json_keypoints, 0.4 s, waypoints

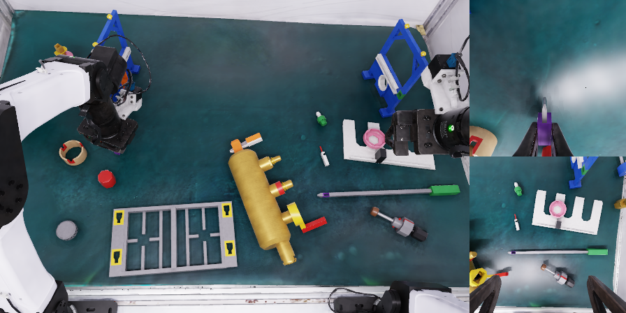R 271 -318 225, 40 0 -91, -1 -100 0, 93. L 352 241 28, 0 0 -100, -38 -93 0, 11. Camera -14 21 724, 44 -5 -90, -2 -100 5
{"right": {"points": [222.8, -318.1, 334.4, 271.7, -261.6, 224.9, 271.1, -374.2, 224.4]}, "left": {"points": [352.0, 241.0, 147.5, 346.5, 226.8, 27.5, 358.4, 255.8, 27.6]}}

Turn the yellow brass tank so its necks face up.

{"right": {"points": [222.8, -318.1, 334.5, 271.7, -261.5, 225.1, 271.2, -374.1, 224.5]}, "left": {"points": [350.7, 242.6, 134.1, 346.6, 232.9, 14.1, 354.2, 251.4, 14.1]}}
